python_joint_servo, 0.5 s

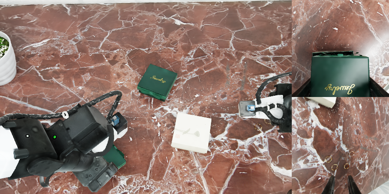R joints -10 65 36 -36 -14 -100, 255 -306 93, 44 18 -88, 90 1 45, 23. L joints -58 71 34 -28 -8 -7, 155 92 61, 32 -27 -91, -76 -65 -7, 84. Camera -119 -12 727, 55 0 -83, -1 -100 0
right.servo_j([-0.166, 1.131, 0.636, -0.637, -0.249, -1.738])
right.gripper.move(0.023)
left.servo_j([-1.016, 1.241, 0.586, -0.494, -0.145, -0.120])
left.gripper.move(0.084)

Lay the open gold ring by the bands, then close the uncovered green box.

right.gripper.move(0.024)
left.servo_j([-1.038, 1.343, 0.701, -0.533, -0.217, -0.146])
left.gripper.move(0.082)
